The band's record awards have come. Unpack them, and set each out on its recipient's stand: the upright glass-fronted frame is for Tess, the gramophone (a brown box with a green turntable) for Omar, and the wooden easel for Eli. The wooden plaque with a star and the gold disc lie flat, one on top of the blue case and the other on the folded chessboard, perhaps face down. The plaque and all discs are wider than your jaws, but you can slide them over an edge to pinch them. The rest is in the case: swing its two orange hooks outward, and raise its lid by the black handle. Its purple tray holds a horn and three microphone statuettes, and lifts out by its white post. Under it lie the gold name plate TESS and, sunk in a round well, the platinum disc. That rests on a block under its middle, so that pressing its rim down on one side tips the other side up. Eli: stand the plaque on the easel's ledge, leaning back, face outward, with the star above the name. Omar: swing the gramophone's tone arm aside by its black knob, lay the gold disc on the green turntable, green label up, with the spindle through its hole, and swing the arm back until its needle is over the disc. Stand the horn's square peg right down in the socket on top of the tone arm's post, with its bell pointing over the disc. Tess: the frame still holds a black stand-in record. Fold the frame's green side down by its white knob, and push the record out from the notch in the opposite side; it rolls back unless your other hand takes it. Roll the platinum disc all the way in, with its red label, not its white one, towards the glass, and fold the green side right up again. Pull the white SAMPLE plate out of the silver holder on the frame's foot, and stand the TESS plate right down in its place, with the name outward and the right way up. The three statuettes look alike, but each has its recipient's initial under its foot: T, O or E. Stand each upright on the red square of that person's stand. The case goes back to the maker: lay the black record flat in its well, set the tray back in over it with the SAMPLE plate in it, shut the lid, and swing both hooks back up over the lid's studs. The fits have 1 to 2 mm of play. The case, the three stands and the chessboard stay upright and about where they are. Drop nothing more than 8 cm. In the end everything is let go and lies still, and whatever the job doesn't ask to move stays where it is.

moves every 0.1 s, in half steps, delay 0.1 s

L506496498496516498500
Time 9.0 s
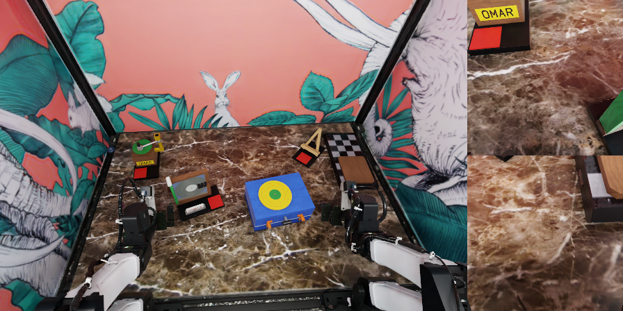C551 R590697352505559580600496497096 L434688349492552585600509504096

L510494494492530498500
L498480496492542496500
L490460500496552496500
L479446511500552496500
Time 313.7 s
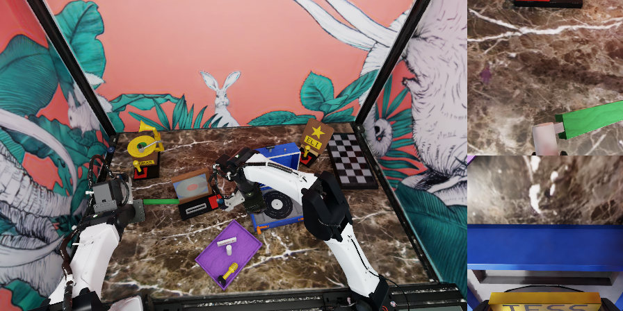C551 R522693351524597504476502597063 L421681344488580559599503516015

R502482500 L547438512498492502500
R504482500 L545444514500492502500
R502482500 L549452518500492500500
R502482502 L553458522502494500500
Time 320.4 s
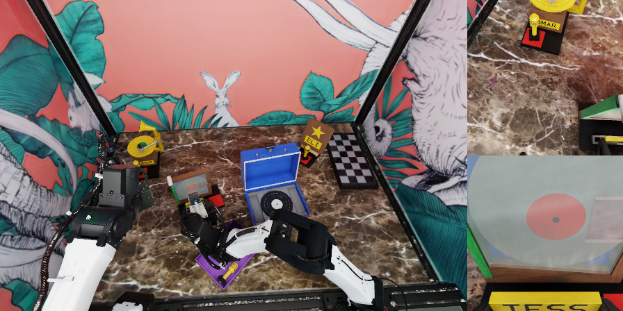C551 R465695354467528590593497535063 L433649339476569568593496536030

R502504500
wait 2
R506498492496498492490
R513494487493498486490
R512506491491498486490
R508510494488500491490
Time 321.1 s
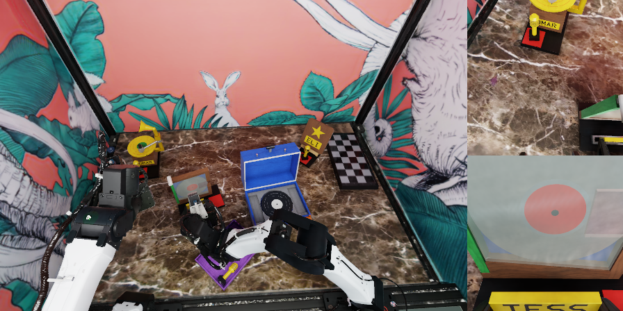C551 R466697353468531590593494535063 L433649339476569568593496536030

R502506498490500500490
R498504500492500504490
R496506500492498504490
R496512500490498502490
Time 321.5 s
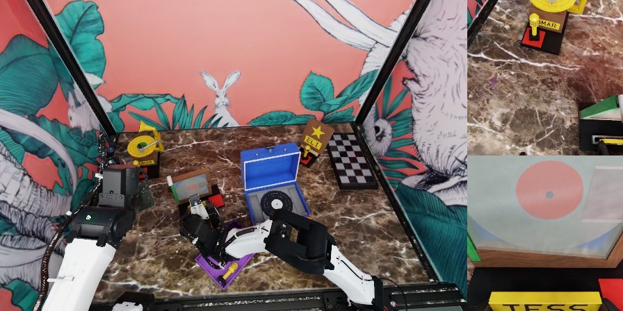C551 R467699353470534589594493534063 L433649339476569568593496536030

R494514498490496502490
R490510498494496502490
R490508498498496502490
R492508498
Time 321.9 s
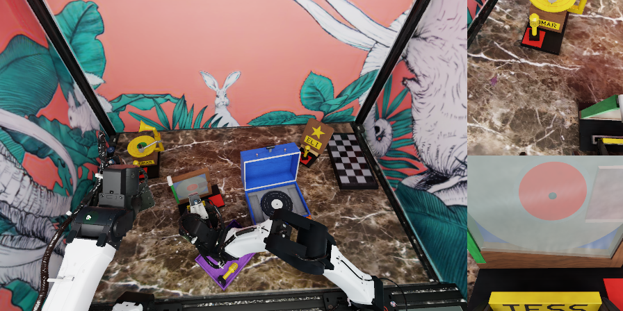C551 R466699353469535589594496534063 L433649339476569568593496536030

R492506498
R492502498
R492500498
R494500498
R494502498
R494502498
R494502498
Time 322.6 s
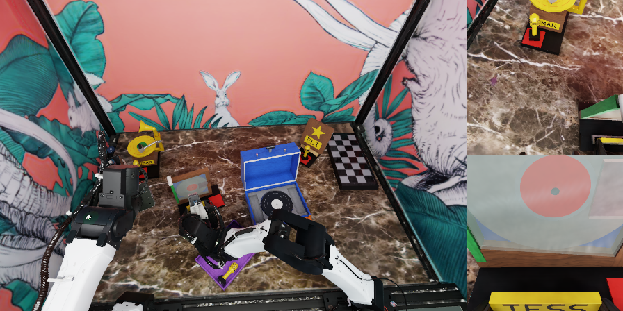C551 R466699353469535588594496535063 L433649339476569568593496536030

hold
hold
hold
hold
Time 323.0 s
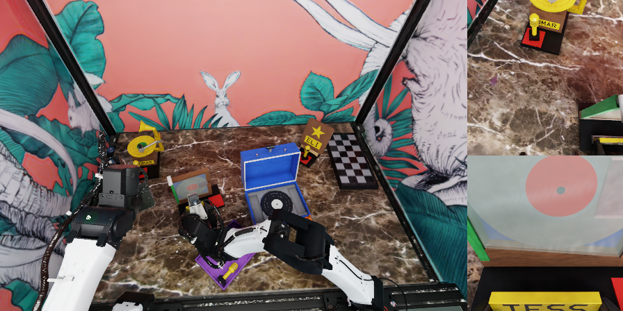C551 R465699353468535588593497536063 L433649339476569568593496536030

hold
R502500500
R504500502
R504500502
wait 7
R504502500
hold
hold
hold
hold
hold
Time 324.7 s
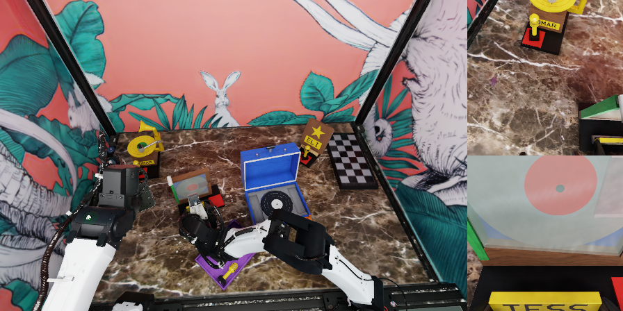C551 R465700353468535588593497536063 L433649339476569568593496536030

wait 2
R500500500
R500504500
R500508500
R500510500
R500510500
R500512500
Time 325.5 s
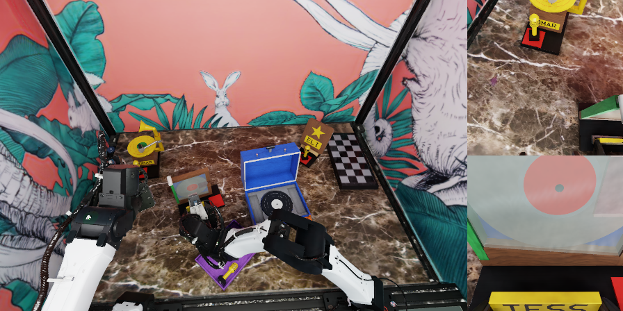C551 R465700353467535588593497536063 L433649339476569568593496536030

R500512500
R500512500
R500512500
R500512500
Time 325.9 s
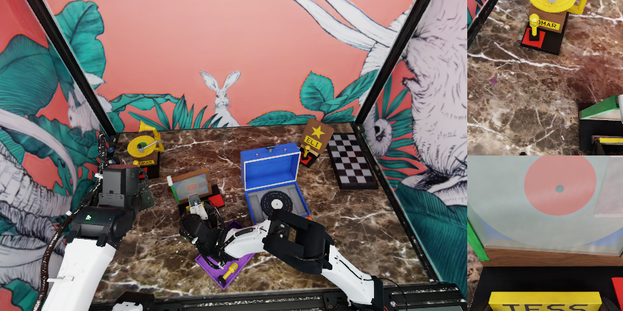C551 R465700353467535588593497536063 L433649339476569568593496536030

R500506500
R500506498
R500504498
R500504498
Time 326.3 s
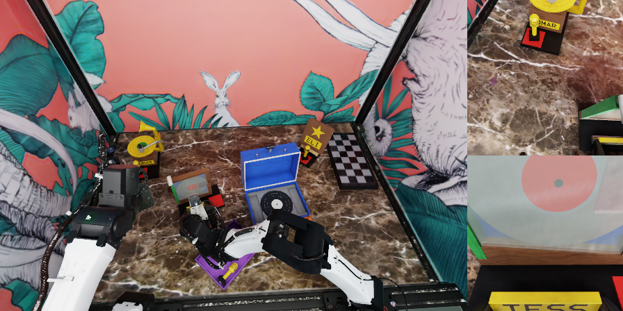C551 R465701353467535588593497536063 L433649339476569568593496536030

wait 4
R500506500
R502512500498500500490
R502512500
R500510500
R500510500498500498515
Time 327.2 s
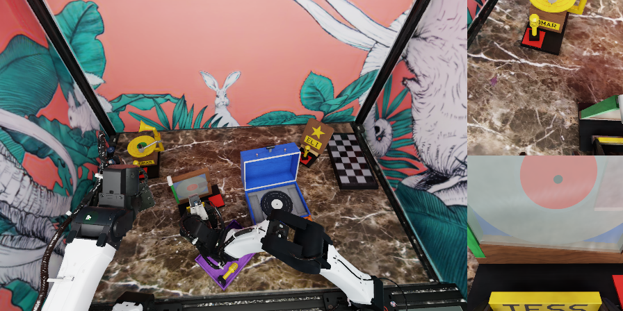C551 R466701353468535588593497536063 L433649339476569568593496536030

R500510500498500498515
R500510498498500498514
R500510498
hold
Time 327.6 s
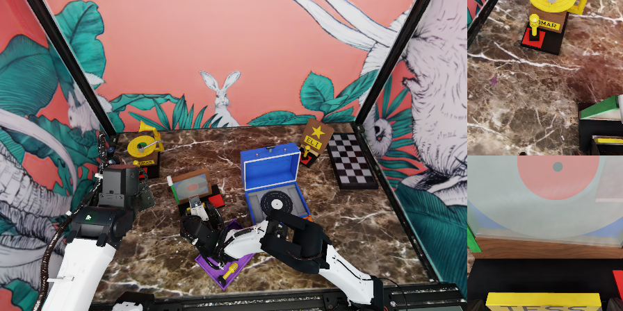C551 R466703353468536588593496536077 L433649339476569568593496536030

R498496500
R505474480
R512454460
R518446457
R520440455
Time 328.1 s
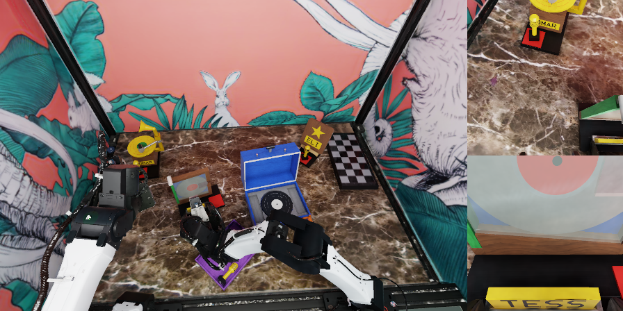C551 R467703351468537587593495536077 L433649339476569568593496536030

R518436465504504504500
R539424490504512508500
R560412507504516508500
R553418512504516510500
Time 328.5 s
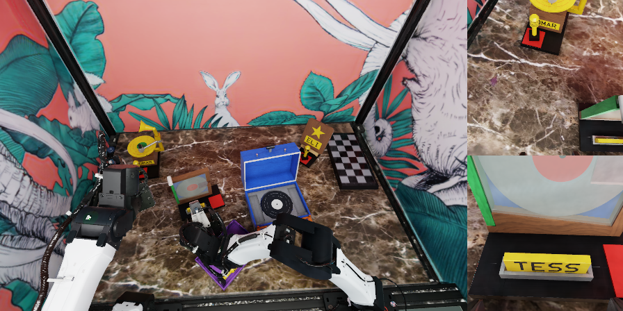C551 R470700345468540586592493537077 L433649339476569568593496536030

R553408512505516512500
R559408513506518510500
R575408513504518508500
R577400514504518510500
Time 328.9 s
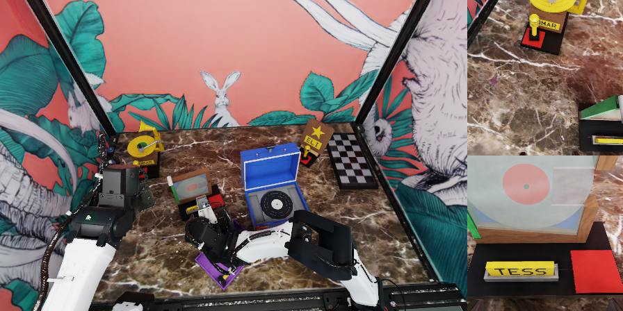C551 R476692345471540587594494534077 L433649339476569568593496536030

R579398514504518510500
R582402512504520510500
R584412510504520508500 L502504496496502500500
R588418508504520508500 L504510490492502502500
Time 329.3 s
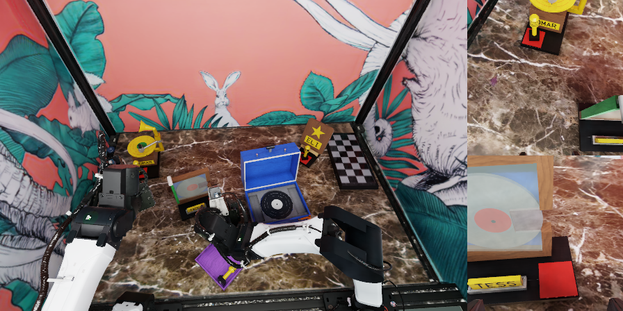C551 R485680346475540588596497528077 L433649339476569568593496536030

R590426508504520508500 L525518477482512505500
R590430508504520508500 L544528462470522507500
R592432508504520508500 L560536453462528508500
R596434508504520508500 L562542447457530510500
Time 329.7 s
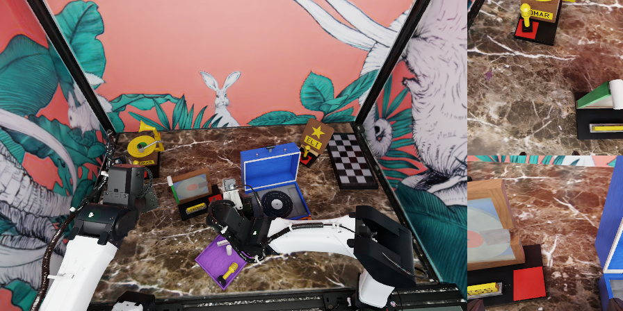C551 R496671347480540589598499522077 L437650337480573565596499530030

R600436509504520506500 L565550441455530510492
R602440509504522508500 L563550439453530512492
R602444507504520508500 L561548437453530512495
R604450505502520506500 L561546439455530510500
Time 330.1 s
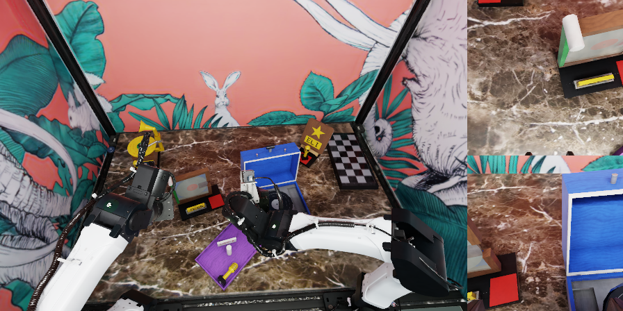C551 R508664348486541590599502515077 L449655331488584553599507510023

R602454503502520506500 L561546437455532510500
R598456502502518508500 L563546435456532508500
R600462503502518508500 L565546435454532510500
R600466503500518508500 L563546435454532510500
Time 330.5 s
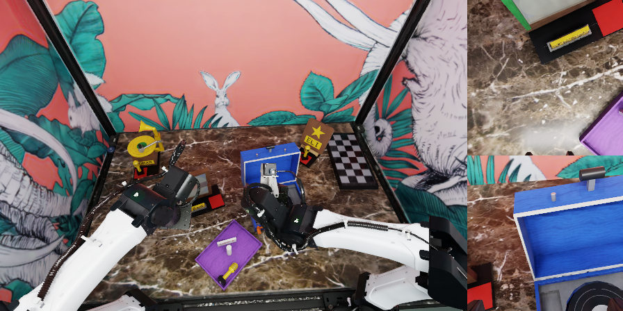C551 R522658350493541591600504506077 L461661325493592538599512489023

R598466500500516508500 L563546435454532510500
R594470498500514508500 L559546435454534510500
R592472496498514508500 L559546435455534510500
R590476498498514506500 L557546435455534512500
